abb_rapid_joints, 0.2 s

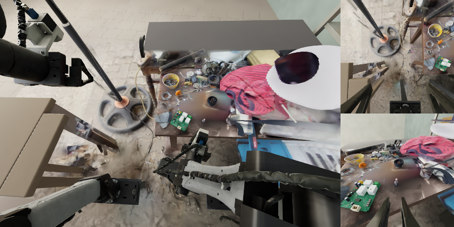R joints 72 97 29 -31 77 99, 212 -107 64, 92 -33 -22, -34 -94 0, 21. L joints 12 78 99 -83 6 11, 282 273 308, 49 0 -87, -1 -100 -1, 93. Camera 54 -11 559, 45 5 -89, 4 -100 -4
T_ROB_R: MoveAbsJ [72.5,97.2,29.0,-30.7,77.5,99.2], vmax, fine, tool0;
T_ROB_R: g_MoveTo 21.3;
T_ROB_L: MoveAbsJ [12.0,77.6,99.0,-82.8,5.7,11.0], vmax, fine, tool0;
T_ROB_L: g_MoveTo 93.2;

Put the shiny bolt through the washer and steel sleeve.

Stop;
